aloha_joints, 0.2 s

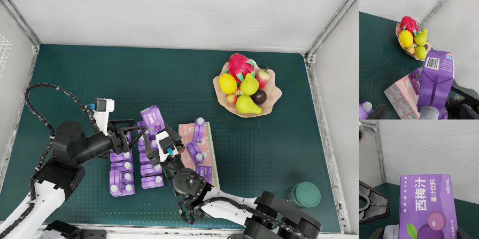R joints 60 98 38 66 31 -3, 301 46 215, 87 48 9, 48 -88 0, 62. L joints -17 65 36 13 36 -32, 309 99 227, 57 -79 -23, -51 -56 65, 72. Camera 40 -20 907, 39 0 -92, 3 -100 2
[-0.298, 1.138, 0.623, 0.227, 0.629, -0.563, 0.78, 1.039, 1.716, 0.665, 1.158, 0.538, -0.050, 0.67]

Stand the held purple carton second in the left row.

[-0.338, 1.201, 0.660, 0.298, 0.575, -0.589, 0.79, 1.050, 1.697, 0.654, 1.079, 0.528, 0.197, 0.62]
